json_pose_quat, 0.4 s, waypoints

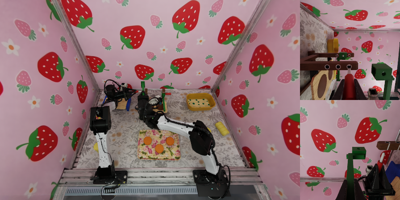R 430 106 308, 100 6 -1, -1 -1 -100, 12. L 544 180 203, 30 -95 0, 0 0 100, 16. Camera -116 63 893, 64 0 -77, -1 -100 0
{"right": {"position": [0.430, 0.106, 0.308], "rotation": [0.510, -0.517, 0.487, -0.485], "gripper": 0.012}, "left": {"position": [0.544, 0.180, 0.203], "rotation": [0.699, 0.698, 0.107, 0.110], "gripper": 0.016}}

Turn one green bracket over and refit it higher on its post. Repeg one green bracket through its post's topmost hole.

{"right": {"position": [0.437, 0.094, 0.301], "rotation": [0.489, -0.510, 0.497, -0.503], "gripper": 0.000}, "left": {"gripper": 0.000}}
